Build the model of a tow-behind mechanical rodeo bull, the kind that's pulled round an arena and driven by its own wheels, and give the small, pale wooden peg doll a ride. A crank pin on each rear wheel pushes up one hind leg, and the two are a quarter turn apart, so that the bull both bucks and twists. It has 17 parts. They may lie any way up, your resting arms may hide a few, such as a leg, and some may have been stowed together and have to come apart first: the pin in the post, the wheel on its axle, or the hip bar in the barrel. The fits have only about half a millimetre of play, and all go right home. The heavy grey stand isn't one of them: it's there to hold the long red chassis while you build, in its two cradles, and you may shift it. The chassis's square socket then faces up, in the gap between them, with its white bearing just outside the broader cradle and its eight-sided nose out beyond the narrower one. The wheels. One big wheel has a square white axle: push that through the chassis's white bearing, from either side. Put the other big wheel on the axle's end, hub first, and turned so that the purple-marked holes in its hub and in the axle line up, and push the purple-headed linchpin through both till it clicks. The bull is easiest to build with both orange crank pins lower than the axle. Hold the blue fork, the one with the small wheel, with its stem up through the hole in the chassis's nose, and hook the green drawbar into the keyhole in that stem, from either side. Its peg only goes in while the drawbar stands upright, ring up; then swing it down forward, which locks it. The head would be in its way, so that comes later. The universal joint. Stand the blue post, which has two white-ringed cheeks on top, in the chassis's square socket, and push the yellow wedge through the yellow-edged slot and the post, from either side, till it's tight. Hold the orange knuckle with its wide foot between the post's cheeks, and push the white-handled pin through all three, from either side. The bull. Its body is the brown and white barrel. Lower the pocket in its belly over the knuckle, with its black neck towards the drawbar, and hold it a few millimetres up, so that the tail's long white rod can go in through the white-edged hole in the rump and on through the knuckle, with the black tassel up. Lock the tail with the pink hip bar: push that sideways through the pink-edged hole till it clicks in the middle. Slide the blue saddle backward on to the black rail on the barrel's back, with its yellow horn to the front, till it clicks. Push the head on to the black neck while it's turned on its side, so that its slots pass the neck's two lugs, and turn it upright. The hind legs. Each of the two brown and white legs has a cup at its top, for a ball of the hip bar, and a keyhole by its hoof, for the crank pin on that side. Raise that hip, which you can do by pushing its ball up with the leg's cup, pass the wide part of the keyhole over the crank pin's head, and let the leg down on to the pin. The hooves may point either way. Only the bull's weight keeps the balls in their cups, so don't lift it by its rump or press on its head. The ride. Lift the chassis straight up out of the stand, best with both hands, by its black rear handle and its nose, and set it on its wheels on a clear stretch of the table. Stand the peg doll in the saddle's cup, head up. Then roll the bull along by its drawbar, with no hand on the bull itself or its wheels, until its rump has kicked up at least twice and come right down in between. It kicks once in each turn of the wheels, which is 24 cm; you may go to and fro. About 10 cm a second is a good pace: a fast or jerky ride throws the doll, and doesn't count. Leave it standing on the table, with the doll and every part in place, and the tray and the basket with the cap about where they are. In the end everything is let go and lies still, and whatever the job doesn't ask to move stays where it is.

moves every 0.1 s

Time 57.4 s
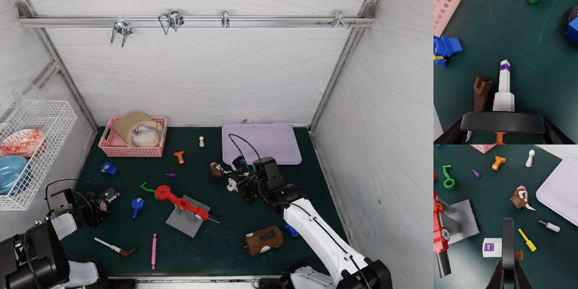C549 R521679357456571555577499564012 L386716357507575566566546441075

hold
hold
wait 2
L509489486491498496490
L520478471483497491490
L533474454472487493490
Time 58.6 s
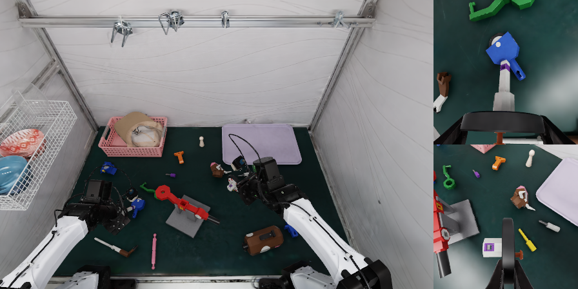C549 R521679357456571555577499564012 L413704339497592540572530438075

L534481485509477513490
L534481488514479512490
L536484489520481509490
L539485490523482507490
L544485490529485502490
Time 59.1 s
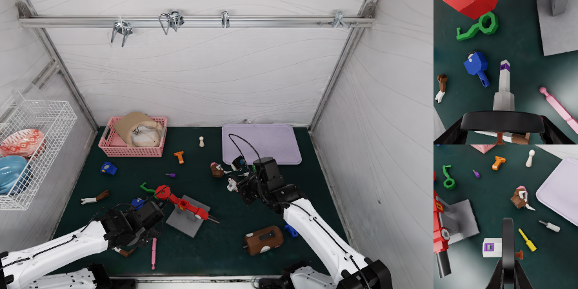C549 R521679357456571555577499564012 L434701331485586550571544445075

L550483490534488498490
L557485488538493491490
L563486487541498484490
L561489488540502479490
L562490489537506475490
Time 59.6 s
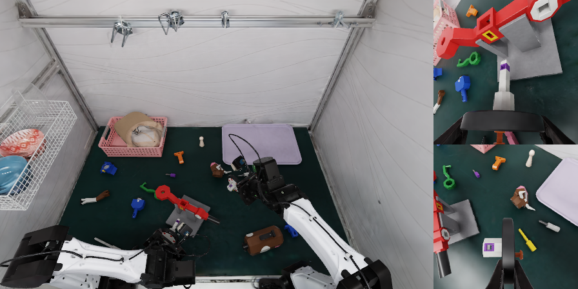C549 R521679357456571555577499564012 L459703319494564577571556458075

L557489492533509474490
L553490493530511475490
L533495503520509488490
L516501512511506502490
L503499516506502507490
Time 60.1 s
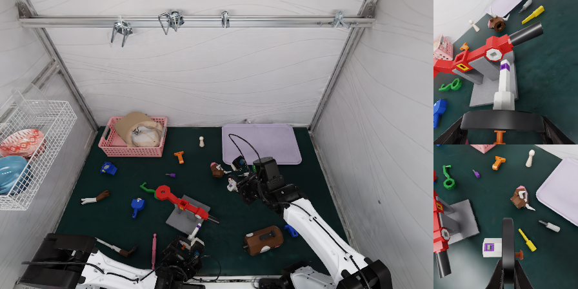C549 R521679357456571555577499564012 L477705315519544588577549459075

L494498516505499508490
L491498511505498507490
L491497508505498505490
L492497507505498504490
L492497507505498504490
L492497506505498504490
L492497506505498504490
L492497506505498504490
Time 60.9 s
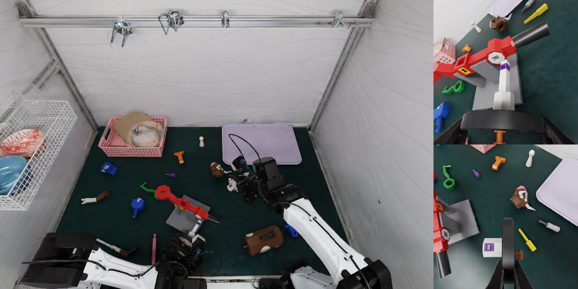C549 R521679357456571555577499564012 L476705317517544588576551460075

L493497506505498504490
L495497505504499503490
L497498503503499502490
L498499501
hold
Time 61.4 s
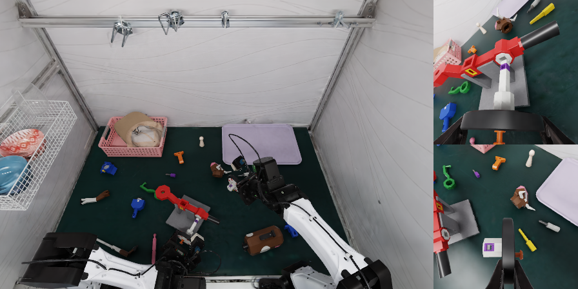C549 R521679357456571555577499564012 L475704319515541590575554463075

hold
hold
hold
hold
hold
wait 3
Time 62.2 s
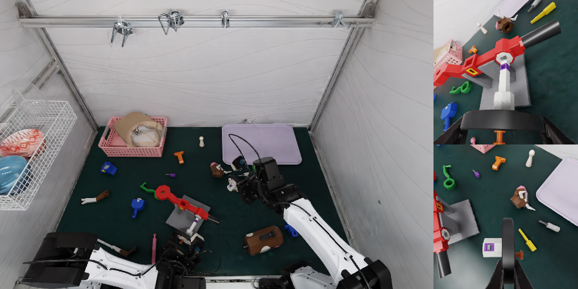C549 R521679357456571555577499564012 L474704319514541590575555463075

L500501502499499499490
L498501503498498498490
L500500504498498498490
L502499504
L503500503
L503500501
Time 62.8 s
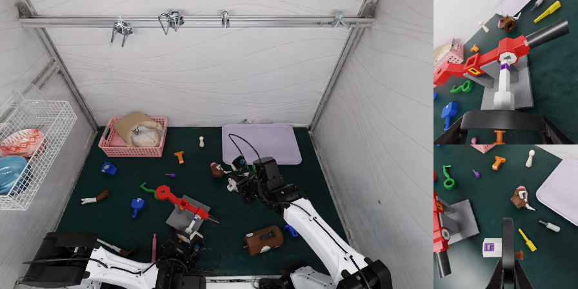C549 R521679357456571555577499564012 L474704320513541591576554465075

L504500500
L503500500
L503500500
L503500500
L503500499
L503500499
L502500499
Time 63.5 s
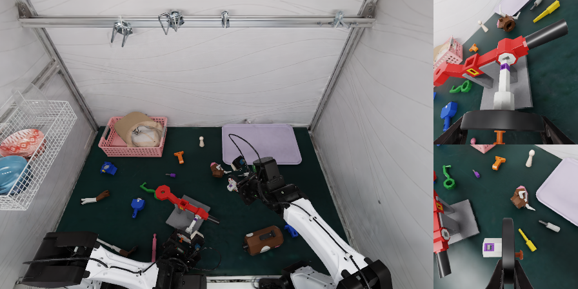C549 R521679357456571555577499564012 L474704320513542590576554464075

hold
hold
L503499502
L505498503501501499490
L503498503
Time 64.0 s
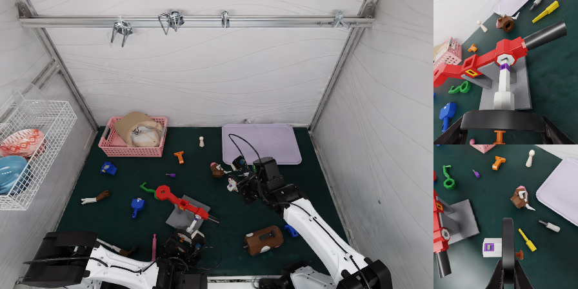C549 R521679357456571555577499564012 L475704320513542590576554464075

L500499502
L499499502
hold
L501500502
L503500504
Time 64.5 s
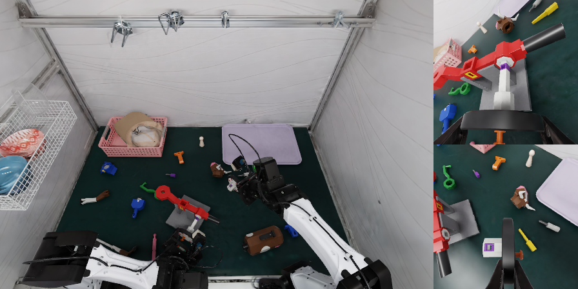C549 R521679357456571555577499564012 L475704321513542590576554464075

L501500504
L499500502
L498500501
L497500500
L497500500
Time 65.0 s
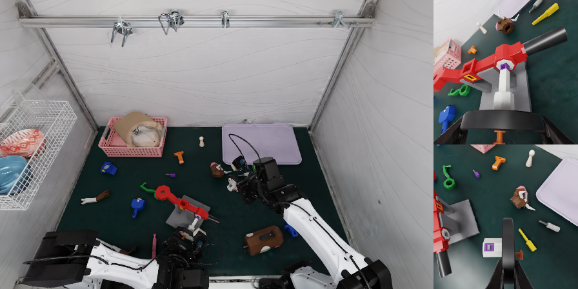C549 R521679357456571555577499564012 L476704322513542590576554464075

L497500500
L497500500
L497500499
L497500499
L498500499
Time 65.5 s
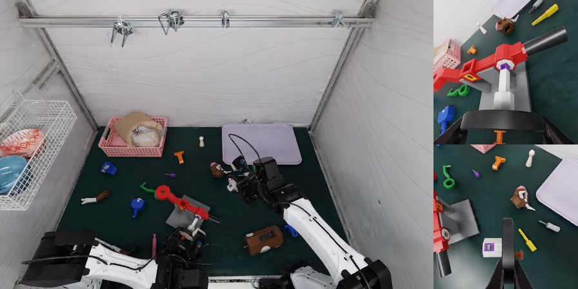C549 R521679357456571555577499564012 L476704322514542590576553463075

L498500500
L498500500
L498500500
L498500501
L498500501
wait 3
L503499502
L508499504501502499490
L509499506
L510500508
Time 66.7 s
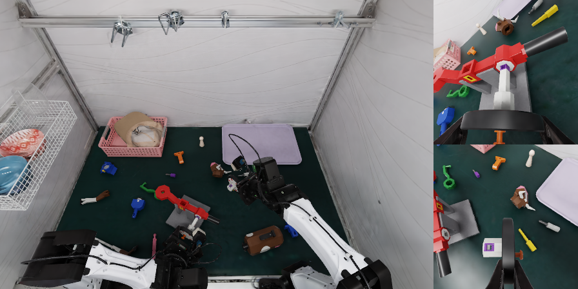C549 R521679357456571555577499564012 L476704323515541590576554463075

L511499509
L511500509
L508500507500500499490
L505500504
L504501503
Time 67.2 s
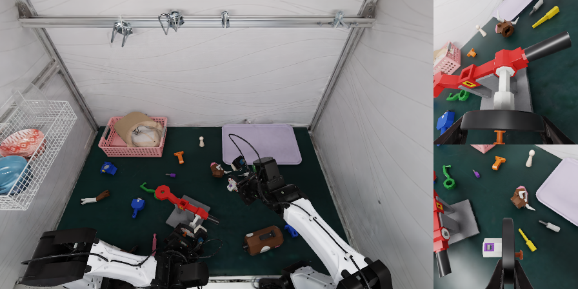C549 R521679357456571555577499564012 L477704325515541590575554463075

L504501502
L504501502
L504500502
L504500502
L504500502
L504500502
L504500502
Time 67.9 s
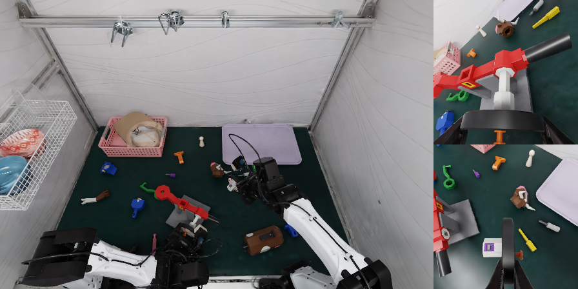C549 R521679357456571555577499564012 L477704325515541590576554463075

L503500501
L503500500
L502500500
L502500499
L502500499
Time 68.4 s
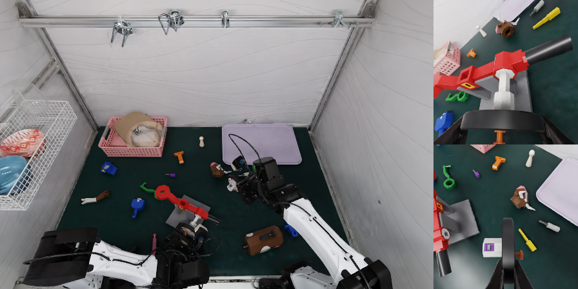C549 R521679357456571555577499564012 L477704326515541590576553464075

L502500499
hold
L502499499
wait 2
L503499502500499501490
L505499505
L509499509
L511499511500502500490
L511499511
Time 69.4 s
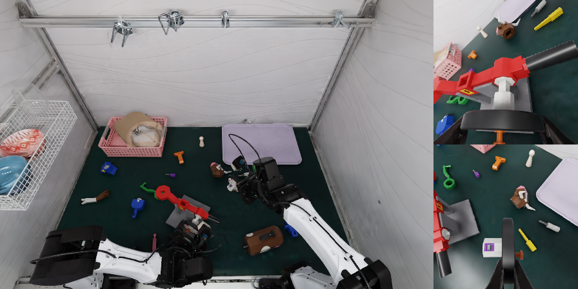C549 R521679357456571555577499564012 L479704329513540591575556465075

L510499511
L509499509
L508500508499501497490
L505500505
L502500503499499498490
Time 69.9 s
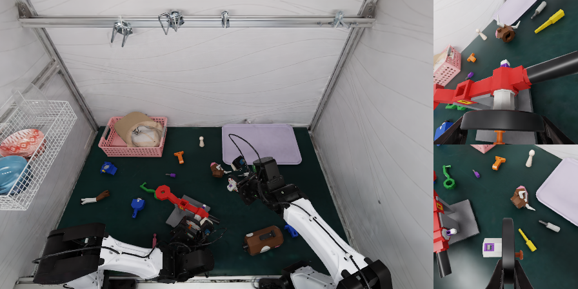C549 R521679357456571555577499564012 L481704332513540591575556464075

L501500502
L502500502
L502500502
L502500502
L502500502499499497490
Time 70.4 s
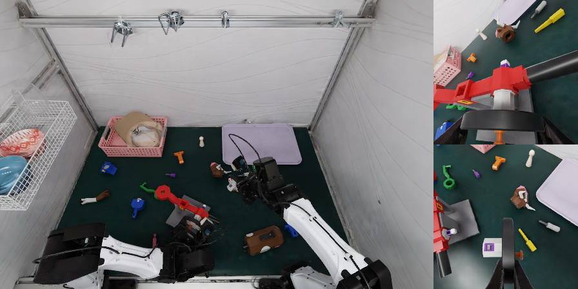C549 R521679357456571555577499564012 L481704332513540591574557464075

L502500502499500497490
L502500502
L502500502
L501500501
hold
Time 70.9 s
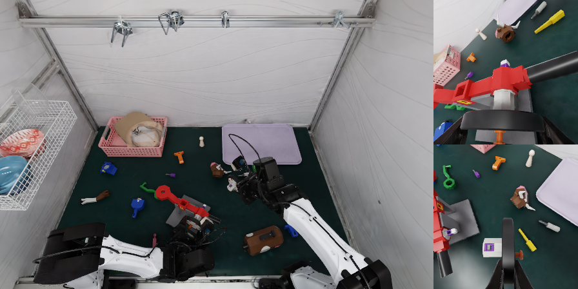C549 R521679357456571555577499564012 L481704332513541590575555464075

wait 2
R481506504505489503490
R462512507509479506490
R447527506510471507490
R441537503510467506490
R447538501508470505490
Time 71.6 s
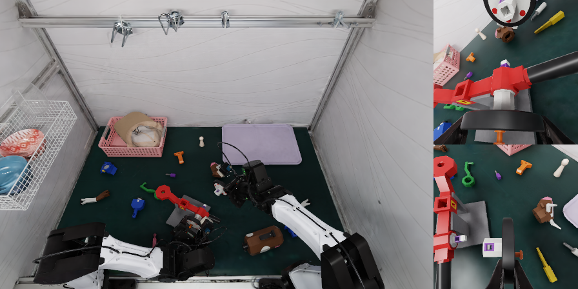C549 R510688358442567547562499578012 L481704332513541590576555464075

R453534500507473505490
R471523497503485503490
R487516492499496500490
R496507489
R499504490498501499490
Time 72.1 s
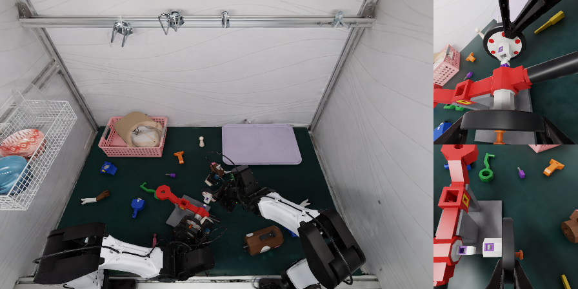C549 R499699356434566535547499588012 L481704332513541590576555464075

R500501493
R500498495500500500490
R500499495
R501499496
R501500496
R501500496
R501500496
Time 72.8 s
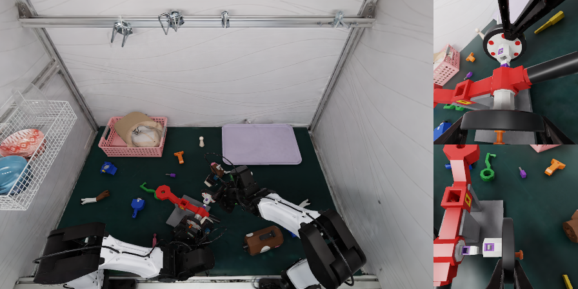C549 R498699356434566535547499589012 L481704332513541590576555464075

R501500496
R501501497
R501502498
R501502498
R501502499
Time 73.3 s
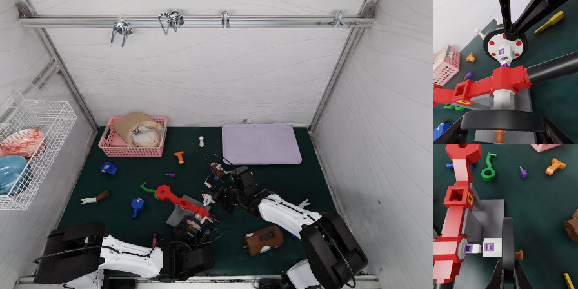C549 R499699355434567535547499589012 L481704332513541590576555464075

hold
hold
hold
R502501498498500499490
R503503495495499497490
R501500497497499498490
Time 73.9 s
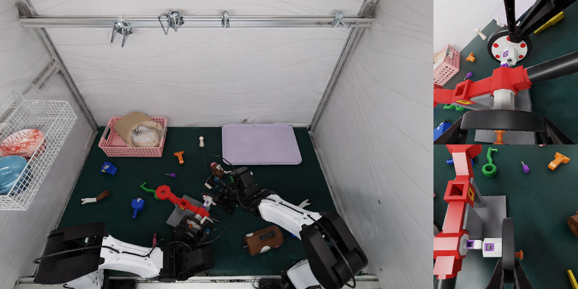C549 R499700353436569533547501588012 L481704332513541590576555464075

R497494501500499500490
R495490505
R495490505502499502490
R495490505502499502490
R495490505502499502490
R495490505502499502490
R495490505502499502490
R495491505
R496493503
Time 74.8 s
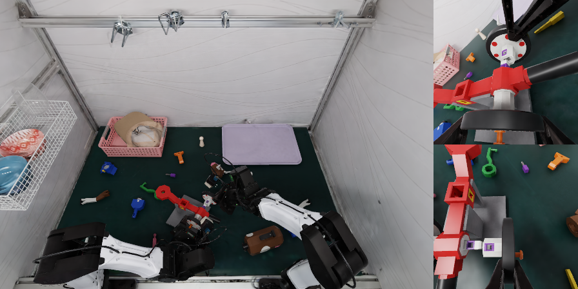C549 R499699354435569533547501588012 L481704332513541590576555464075

R497497501
R499500499
hold
hold
R499501499501501500490
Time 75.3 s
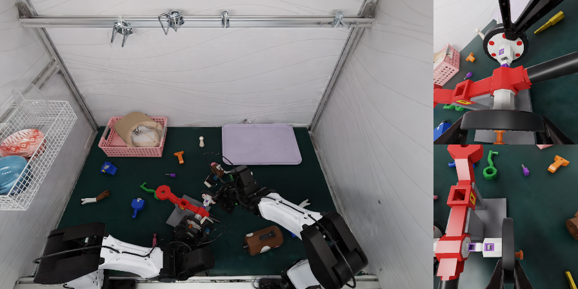C549 R498698354435568533546501589012 L481704332513541590576554464075

R499501499501503499490
R499502498501502499490
R501502498501501499490
R501502498
R501502498
R501501497500502500490
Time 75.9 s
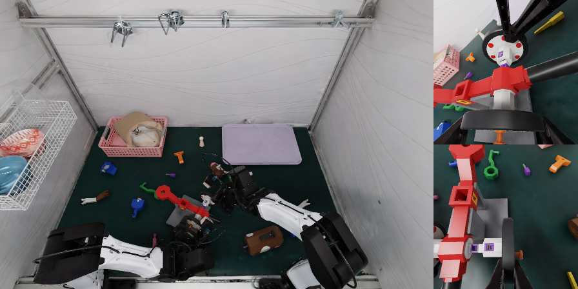C549 R498698354435569533546501589012 L481704332513541590576554464075

R500501496
R500502495
R499502496500500501490
R500501498
hold
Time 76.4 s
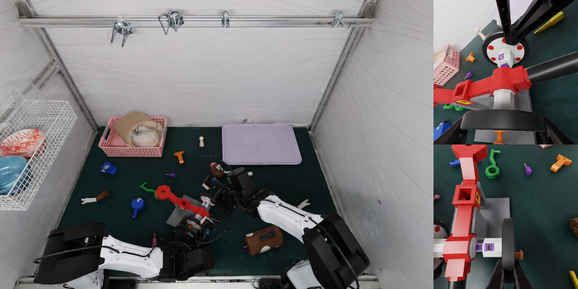C549 R497698352436569534547500589012 L481704332513541590576554464075

hold
hold
hold
hold
hold
hold
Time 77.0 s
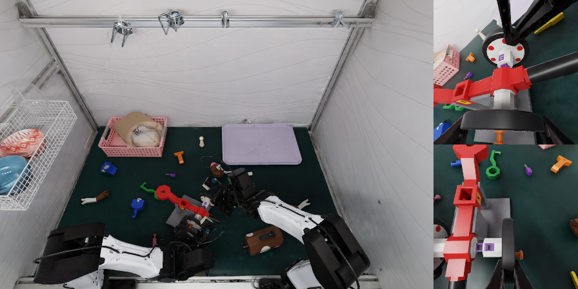C549 R497698352435568534546500589012 L481704332513541590576554464075

hold
hold
R499501497499501499490 L501500501
R498501494 L503500502
R497500493 L502500502
R495499492500502499490 L500500502
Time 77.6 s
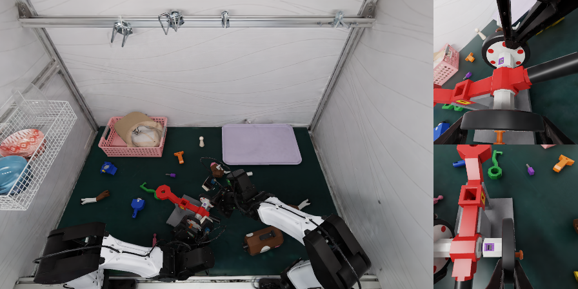C549 R496698350435568533546501589012 L482704332514541590577553464075

R497499494501501499490
R498499496501500499490
R499500497
R499500497
R499500497
R499500497
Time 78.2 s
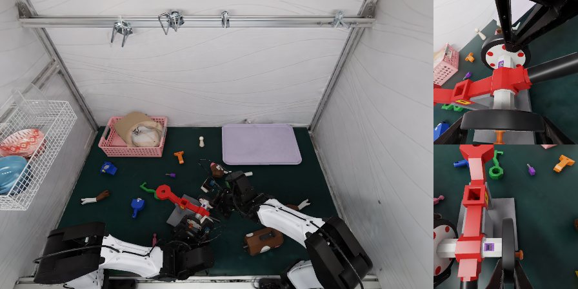C549 R496698350435568534547500588012 L482704332514541590577553464075

R499500498
R499500498
R499500498
R499500498
R499500498
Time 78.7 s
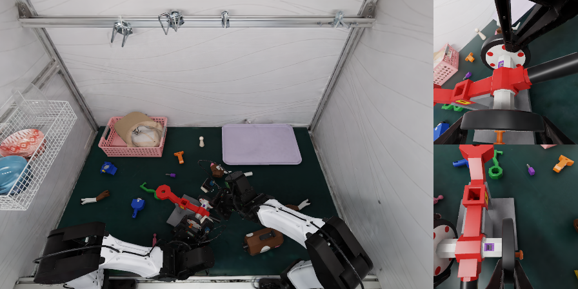C549 R496698350436568535547500588012 L482704332514541590577553464075

R499500498
R499500498
R499500498
R499500498
R499500498499499500515 L500500501500500501514
R499500498499499500515 L500500501500500501514
R499500498499499500513 L500500501500500501513
R503501503 L499502497500501504500
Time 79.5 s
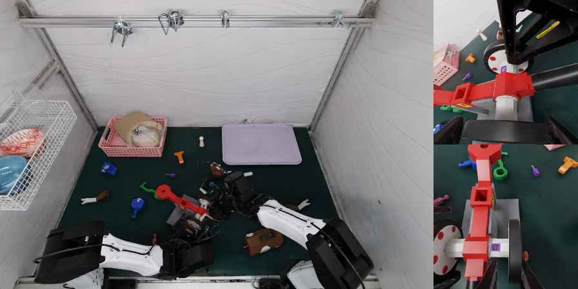C549 R495698348434568533545501589026 L482703334514540591579551465088

R503502504 L499503496500501505500
R503502504 L498503496500501505500
R516495495498501498500 L487498483500498505500
R528489485496499497500 L477493469500496506500
R524485489498500498500 L485490472501498503500
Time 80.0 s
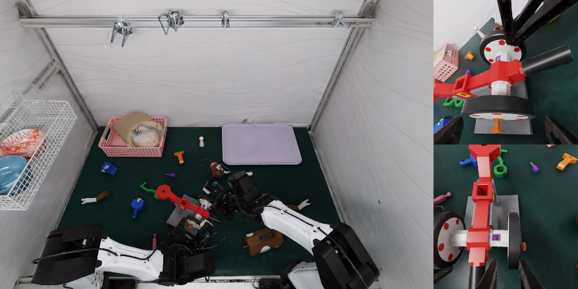C549 R498696347435569532546502589026 L481704329513542590576554463088

R514486497502501500500 L493487485502499500500
R498486509500497499500 L479488493497495497500
R489480519499494499500 L464486492493492496500
R468474546503491503511 L443482493484489489500
R452479563506490505511 L429483495476488485500
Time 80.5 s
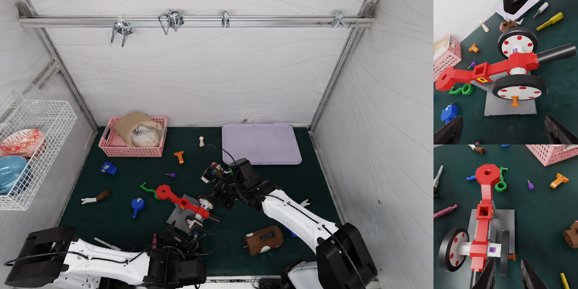C549 R494684354431566529540502592033 L472695324514549586582543463088

R449502565506490504506 L422486496474489486500
R452516562506491504500 L423489496475490489500
R457525554506491504500 L432493490476494493500
R459527552506491504500 L437496486475496494500
R461532549506491504500 L448494486477499494500
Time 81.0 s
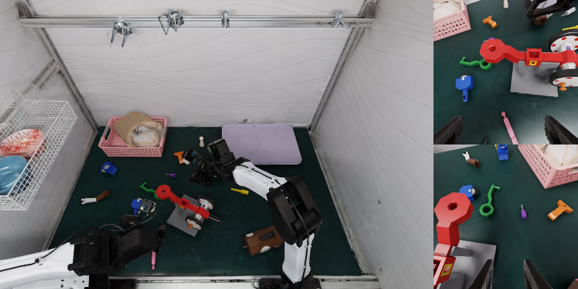C549 R477691375426563523531502595036 L448684325517564575594512468088

R463537547505492504500 L460488487479502491500
R467546543505493503500 L479486498491500493500
R470552540504494503500 L494490508500497497500
R477547529503496501500 L504499505
R481539520502499500500 L504501503500500501500
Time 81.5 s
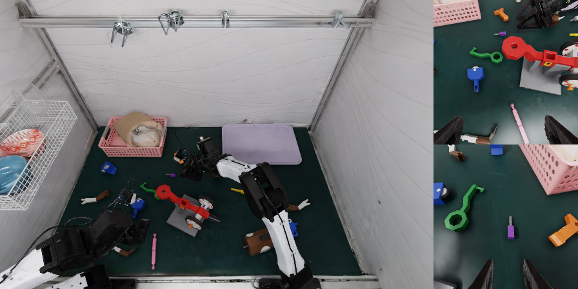C549 R464708391422560518523501597036 L436679326518570569597500475088

R489522509 L502499502
R493510506502500500500 L502499502
R495507504 L502498502
R496508504 L501498502
R498510503 L501498502
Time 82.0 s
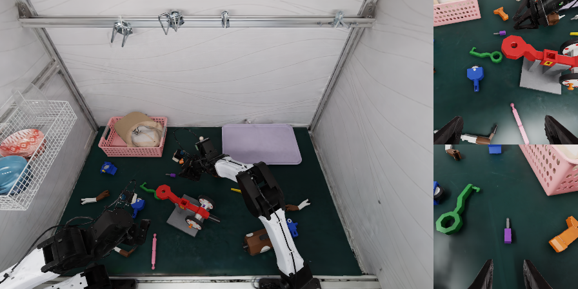C549 R462711393422560518522500598036 L437679326518571568597500475088

R498511502 L501498502
R498512502 L502498501
R499511502 L501498501
R500509502 L501498501
R500505502 L500498501
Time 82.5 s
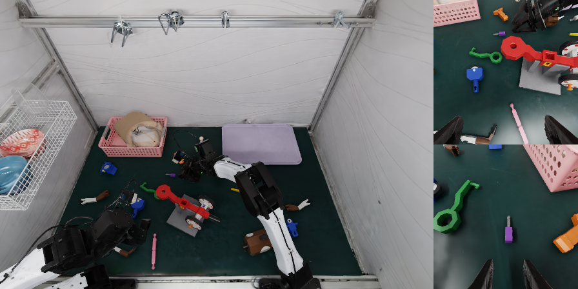C549 R462714392422560517522501598036 L437679327518571569597500475088

R500501503 L500499501
R500499502
hold
hold
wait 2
R493505504499502499500
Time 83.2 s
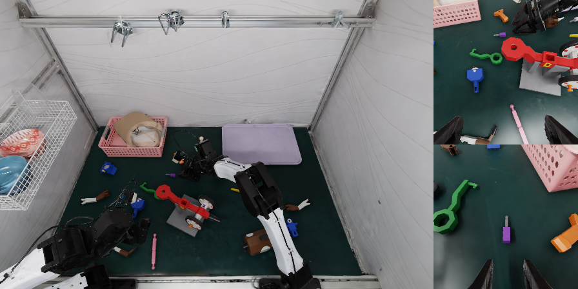C549 R462714393422560518523499597036 L437679327518570569597500475088

R485511507499504498500
R478516508499504498500
R476519505498503499500
R483517503
R490512503499501500500
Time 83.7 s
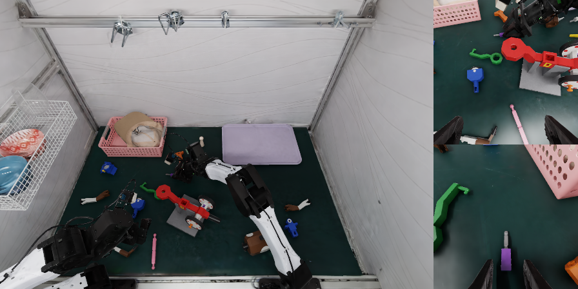C549 R453720395423561520523498597036 L437679327518570569597500475088

R497506502
R499503502
hold
hold
R500502500
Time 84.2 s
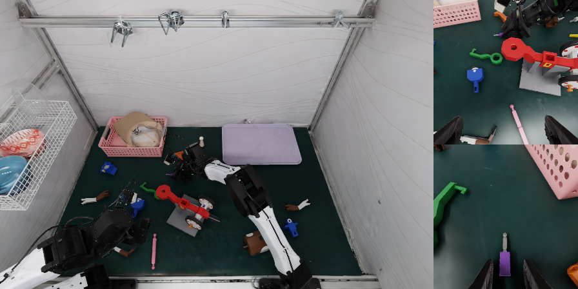C549 R452720396423561520523497597036 L437679327518570569597500475088

R501503499
R501503499
R501503499
R501503499
R501503499
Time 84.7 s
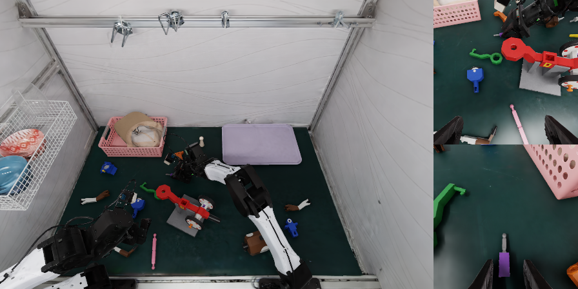C549 R452720396423561521524498597036 L437679327518570569597500475088

R501503499
R501502499
hold
hold
R501501499499499500464
R501501499499499500464
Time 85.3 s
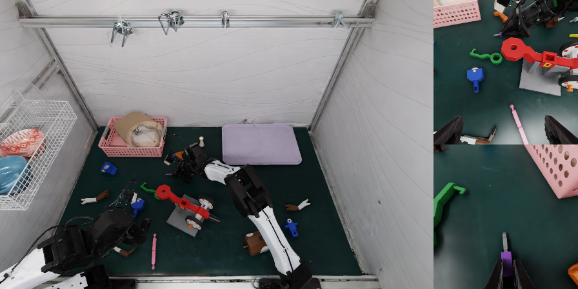C549 R452721396423561520524498597015 L437679327518570569597500475088

R500501499499499500486
R500501499499499500491
R501501499499499500491
R501501499499499500491
hold
